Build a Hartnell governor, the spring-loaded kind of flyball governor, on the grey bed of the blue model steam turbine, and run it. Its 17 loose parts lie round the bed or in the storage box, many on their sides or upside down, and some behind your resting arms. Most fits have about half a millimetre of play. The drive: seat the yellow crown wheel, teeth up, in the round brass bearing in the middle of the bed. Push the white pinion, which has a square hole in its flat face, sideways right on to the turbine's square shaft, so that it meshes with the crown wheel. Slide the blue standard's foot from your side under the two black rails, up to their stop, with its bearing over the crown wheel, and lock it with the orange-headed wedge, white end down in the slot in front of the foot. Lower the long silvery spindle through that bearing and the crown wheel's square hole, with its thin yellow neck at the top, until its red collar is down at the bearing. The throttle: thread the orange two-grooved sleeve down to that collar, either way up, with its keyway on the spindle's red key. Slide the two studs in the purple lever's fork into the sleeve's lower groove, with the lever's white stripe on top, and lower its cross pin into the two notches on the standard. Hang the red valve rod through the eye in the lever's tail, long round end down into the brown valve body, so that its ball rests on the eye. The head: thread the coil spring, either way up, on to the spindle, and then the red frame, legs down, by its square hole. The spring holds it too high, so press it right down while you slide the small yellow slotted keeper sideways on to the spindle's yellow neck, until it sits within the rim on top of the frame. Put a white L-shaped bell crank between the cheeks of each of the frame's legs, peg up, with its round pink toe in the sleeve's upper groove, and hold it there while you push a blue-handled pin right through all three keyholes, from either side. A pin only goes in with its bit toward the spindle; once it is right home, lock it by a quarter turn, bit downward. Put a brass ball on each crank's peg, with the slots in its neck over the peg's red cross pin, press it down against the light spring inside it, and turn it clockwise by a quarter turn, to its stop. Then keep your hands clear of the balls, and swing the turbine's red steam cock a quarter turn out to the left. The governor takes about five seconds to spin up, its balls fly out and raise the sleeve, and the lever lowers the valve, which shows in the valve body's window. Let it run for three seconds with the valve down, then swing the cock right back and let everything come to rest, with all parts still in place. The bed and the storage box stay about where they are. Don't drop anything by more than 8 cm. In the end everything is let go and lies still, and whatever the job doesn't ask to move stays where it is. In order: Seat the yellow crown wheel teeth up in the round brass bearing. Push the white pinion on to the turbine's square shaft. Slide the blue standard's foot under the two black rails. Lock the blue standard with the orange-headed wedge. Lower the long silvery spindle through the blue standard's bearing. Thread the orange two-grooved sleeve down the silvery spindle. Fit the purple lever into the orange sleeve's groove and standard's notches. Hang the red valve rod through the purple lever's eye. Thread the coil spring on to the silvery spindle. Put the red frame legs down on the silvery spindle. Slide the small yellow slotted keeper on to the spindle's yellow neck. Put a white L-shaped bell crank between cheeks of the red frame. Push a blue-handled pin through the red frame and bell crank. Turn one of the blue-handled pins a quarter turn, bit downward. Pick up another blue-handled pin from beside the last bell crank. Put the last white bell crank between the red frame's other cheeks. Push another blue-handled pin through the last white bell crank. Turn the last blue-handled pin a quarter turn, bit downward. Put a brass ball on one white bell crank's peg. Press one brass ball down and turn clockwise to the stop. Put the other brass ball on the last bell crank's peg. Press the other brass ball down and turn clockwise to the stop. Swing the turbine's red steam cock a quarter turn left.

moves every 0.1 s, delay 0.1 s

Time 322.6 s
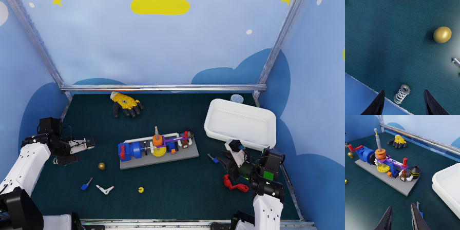C550 R546672344435537567571497570024 L395693355500594535528533410055

R498499499 L475511494483514521500
R499498499 L476510494482514520500
R500498500 L476510494482515520500
L476510493481515519500
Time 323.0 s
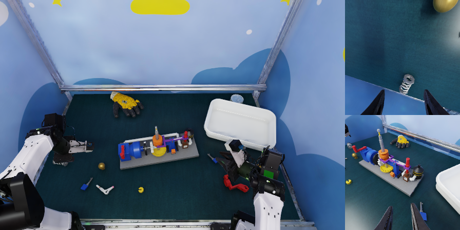C550 R545672343433537565570500572024 L388697356486596522511524404055

L476510493481515518500
L477511493481514517500
L479512493483513515500
L482511493485512513500
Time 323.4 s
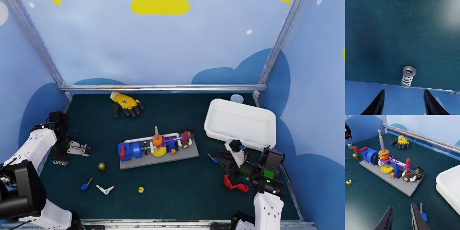C550 R545671343433537565569500572024 L382700356473596511495510401055

L488507493488509510500
L491507495492505507500
L494508496494503504500
L495511496495502503500
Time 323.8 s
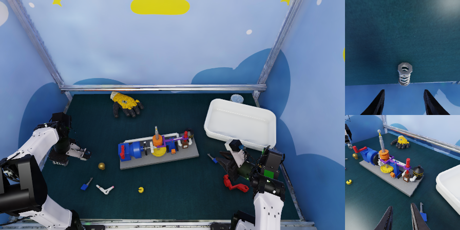C550 R545671343433537565569500572024 L379702355467594506487502401055

L496513495495502502500
L496515493495501502500
L497516492494501501500
L498514491494500501500
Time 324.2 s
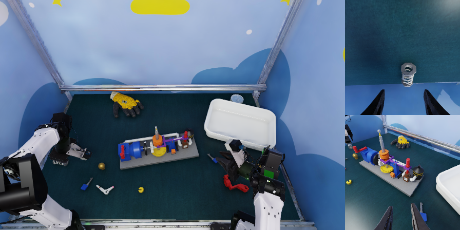C550 R545671343433537565569500572024 L378704356466594508486503401055

L498511491494500501500
L499509490494500501500
L499508490494500501500
L499508490494500501500
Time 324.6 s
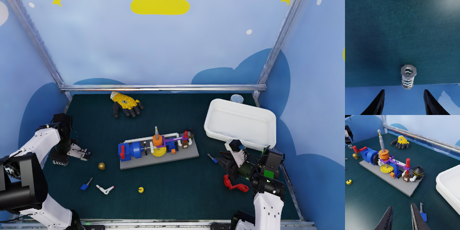C550 R545671343433537565569500572024 L378705356466594507486502401055

L499509489494500501500
L499508491494500501500
L499505493496500501500
L499501496
L500499497
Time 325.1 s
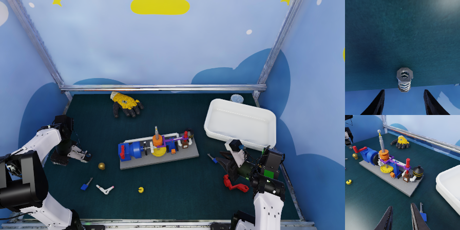C550 R545671343433537565569500572024 L378707355465594504486499401055

L500499498
hold
hold
hold
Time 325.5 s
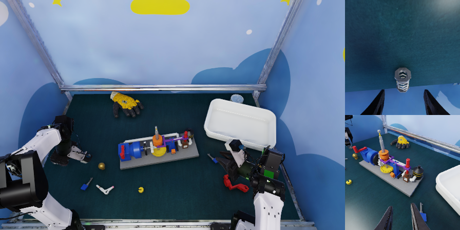C550 R545671343433536565569500572024 L378707354465593503486497401055

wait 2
L495507503501499500500
L491514505502498500500
L491515505
L491517504
L493516505
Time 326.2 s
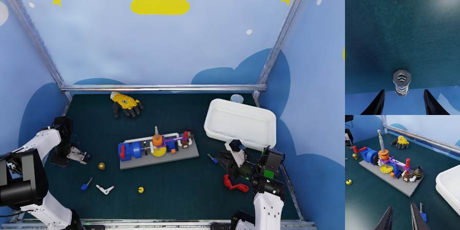C550 R545671343433536565569500572024 L376710354464593502487497401055

L493515505
L495512504
L496510505
L496510505
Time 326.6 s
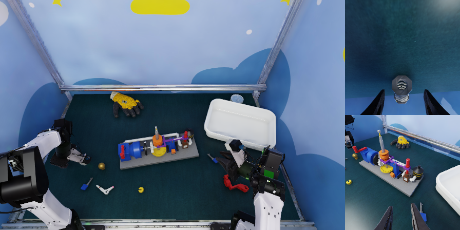C550 R545671343433536565569500572024 L374713354464593502487497401055

L496512503
L496513502
L496512503
L497509503
